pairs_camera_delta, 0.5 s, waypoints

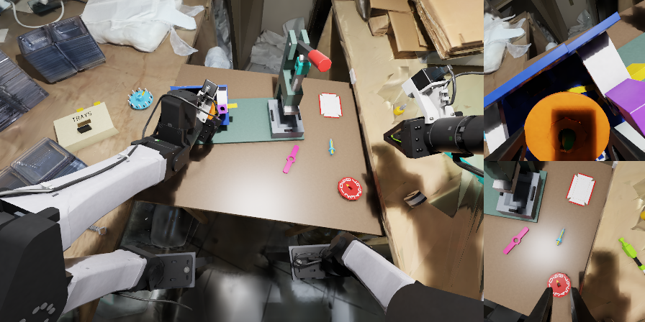R 325 -54 438, -13 -11 98, 97 -21 11, 19. L -117 -141 581, 9 -56 82, 86 46 22, 77. Camera 599, 1 -41 -91

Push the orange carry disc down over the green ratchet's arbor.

R: rotation rx=+0.1 ry=+0.0 rz=+0.0 grip=+1 | L: position x=+2 y=-7 z=+2 rotation rx=-0.4 ry=+0.5 rz=+0.3 grip=-41
